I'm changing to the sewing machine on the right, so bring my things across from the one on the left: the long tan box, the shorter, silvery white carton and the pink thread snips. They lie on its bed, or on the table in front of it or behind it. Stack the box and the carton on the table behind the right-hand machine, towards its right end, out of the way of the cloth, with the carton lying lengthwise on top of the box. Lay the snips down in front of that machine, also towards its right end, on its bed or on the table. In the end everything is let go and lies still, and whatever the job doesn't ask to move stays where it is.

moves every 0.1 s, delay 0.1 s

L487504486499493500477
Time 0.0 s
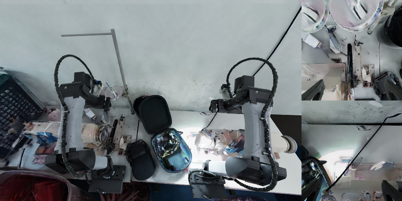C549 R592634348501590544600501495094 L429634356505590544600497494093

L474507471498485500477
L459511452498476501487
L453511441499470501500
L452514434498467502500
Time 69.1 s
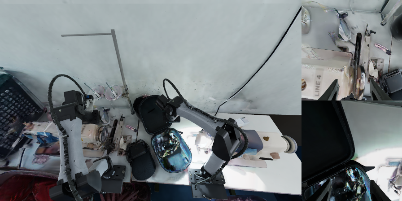C549 R525671352511595530599487505059 L421643339496589546600500509049

R421495481499481504500
R421497481499480504500
R420498481499479504500
R427501485499479503500
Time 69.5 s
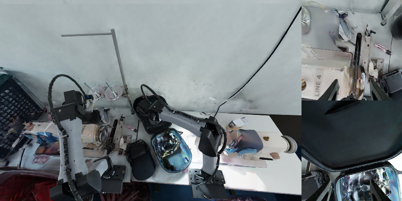C549 R501672347502595532596490524059 L421643339496589546600500509049

R433503488499479503500
R446508494499481502500
R453510499499483502500
R459516507499483502500
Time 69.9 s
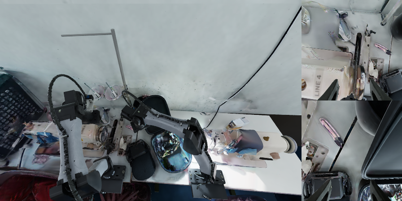C549 R479677343494595530588491546059 L421643339496589546600500509049

R458520514500482503500
R459527521500480504500
R459532527500479505500
R465530528500481506500
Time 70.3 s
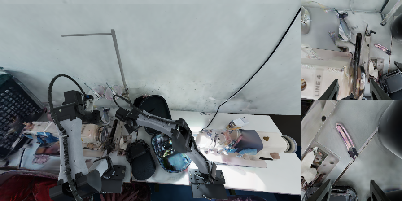C549 R468686347490595528580491559059 L421643339496589546600500509049

R472525529500483506500
R481509520500488506500
R485496510501492506500
R488489503501495506500
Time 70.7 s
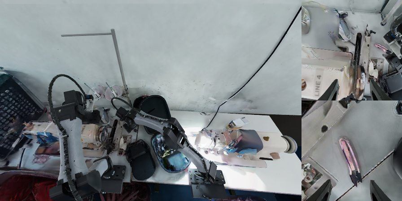C549 R463697354485596525571493570059 L421643339496589546600500509049

R490488501501497505500
R491488501500498505500
R493488500500499504500
R493488501500499504500
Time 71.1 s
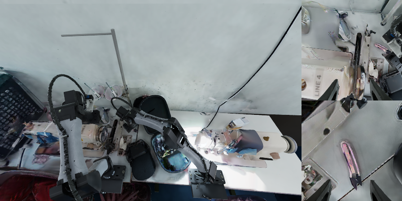C549 R462697355483595525570494572059 L421643339496589546600500509049

R493488500500499504500
R493489500500499504500
R493489500500499504500
R494489500500499504500
R494489500500500504500
R494489500500500504500
R494490500500500504500
R494489500500500504500
R494489500500500504500
R494490500500500504500
R494490500500500504500
R494490500500500504500
R494490500500500504500
R494490500500500503500
R495490500500500503500
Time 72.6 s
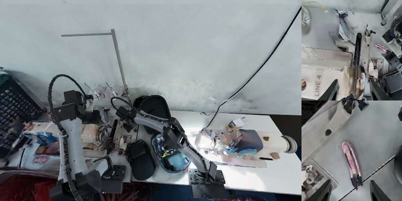C549 R461697355482595525569494572059 L421643339496589546600500509049

R495490500500500503500
R496492500
R496492500
R494502508499494504500
R492512515498488505500
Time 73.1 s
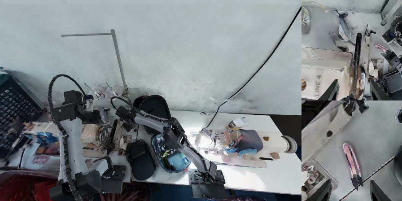C549 R461696355481595525569495572059 L421643339496589546600500509049

R491520515498488505500
R493526512498490504500
R493523506498494503500
R492519501499495503500
